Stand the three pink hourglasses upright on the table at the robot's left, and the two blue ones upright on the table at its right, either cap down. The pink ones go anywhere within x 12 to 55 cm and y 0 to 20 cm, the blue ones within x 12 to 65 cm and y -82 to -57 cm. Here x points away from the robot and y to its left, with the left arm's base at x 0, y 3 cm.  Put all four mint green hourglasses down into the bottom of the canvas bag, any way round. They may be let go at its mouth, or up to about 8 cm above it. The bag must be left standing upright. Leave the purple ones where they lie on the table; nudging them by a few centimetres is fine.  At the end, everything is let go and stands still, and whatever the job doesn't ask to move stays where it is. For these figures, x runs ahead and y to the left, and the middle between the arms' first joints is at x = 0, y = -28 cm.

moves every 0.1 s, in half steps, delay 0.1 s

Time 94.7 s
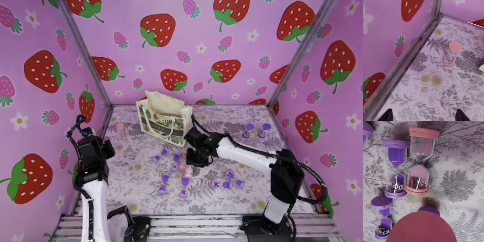C550 R509692342467593513594534496035 L410662347462557573587496548061

R349462560572466518490 L509426361471486487500
R346462563572468518490 L516434376474490488500
R342456572572466520490 L523450411478496491500
R338450578574466523490 L521458438484498495500
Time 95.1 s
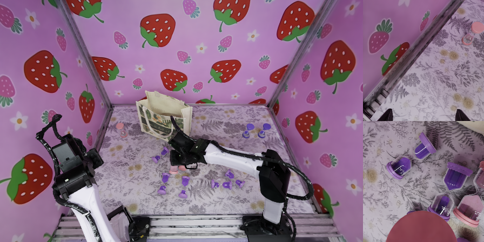C550 R489690347457585530590536525035 L408652325460572556579497561061

R333448587574466523490 L516474470488502499500
R333450590572466524490 L508476485496502504500
R335454595572464523490 L502470495505502511500
R340456595570464523490 L496462500512500514500
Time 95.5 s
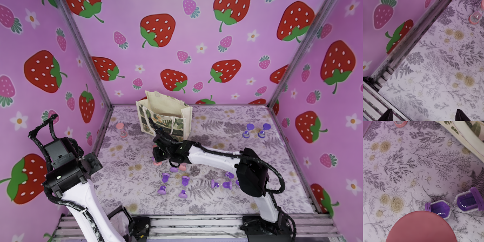C550 R467689357445572542580531552035 L411652319467582546578497562061

R348464598571462521490 L494458505515500517500
R351470596570460519490 L491456509516502519500
R382476581564460517490 L489456510517502521500
R411482564561462514490 L489456510519500520500
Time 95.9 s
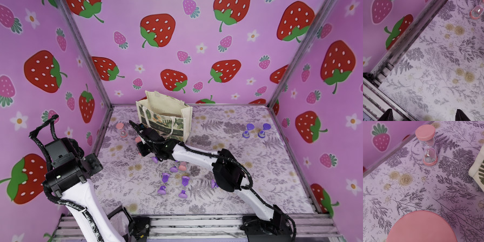C550 R444690370432555548565517574035 L412653318468584544579497562061

R448490539547470510490 L487456511519500520500
R461488521538478513490 L487456511519500520500
R469484509528486515490 L487456511519500520500
R473484504520492517490 L489456510519500520500
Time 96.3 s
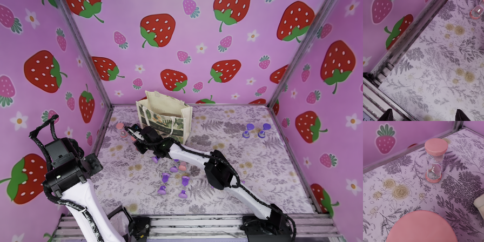C550 R438695377426548546554503584035 L412653318468584544579497562061

R478488504514496515490 L487454511519500520500
R482492504511498513490 L487456511519500520500
R482490504509498513490 L489456510519500520500
R482490504509498513490 L489456510519500520500
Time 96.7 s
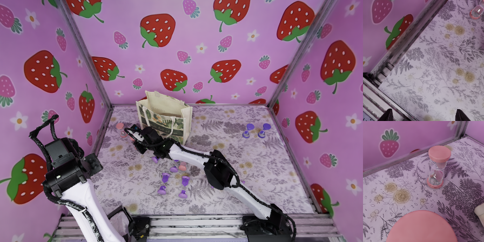C550 R437694377424545546552500585035 L412653318468584544579497562061

R484492504506498513490 L487456511519500520500
R484494504506500513490 L487456511519500520500
R485494505506500513490 L489456510519500520500
R487494504506500513490 L489456510519500520500
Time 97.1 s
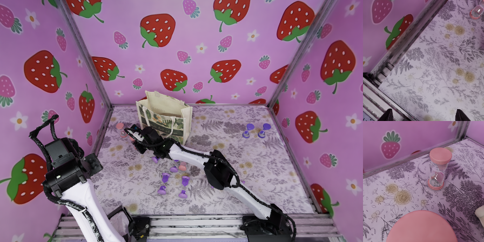C550 R437694377423545546551500586035 L412653318468584544579497562061

R487496504506500513490 L489456510519500520500
R487496504505500511490 L487454511519500520500
R485490505506500513490 L487456511519500520500
R485486505506500513490 L487460511516500519500
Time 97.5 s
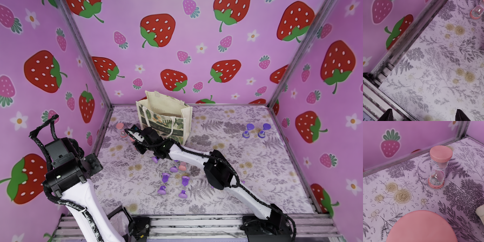C550 R437694377423545546551500586035 L412653318468584544579498562061

R485488505506500513490 L488460512515500517500
R485488505508500512490 L488460512517502516500
R485488505508500512490 L487462511517500516500
R485488505506500513490 L487464511517500516500
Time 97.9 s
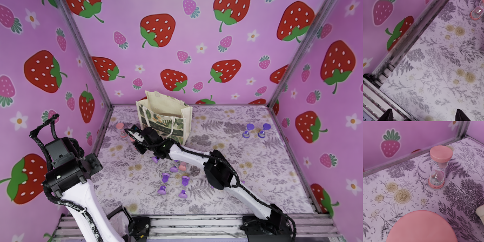C550 R437694377423545546551500586035 L412652318467583544579499562061

R485488505506500513490 L488464512516500514500
R485488505506500513490 L488464512516502514500
R485488505506500513490 L490464512516502514500
R485488505506500513490 L490464512517502516500
R485486505506500513490 L490464512517500516500
R487488504506500513490 L488464512514500515500
R489486505505500511490 L488464512514500515500
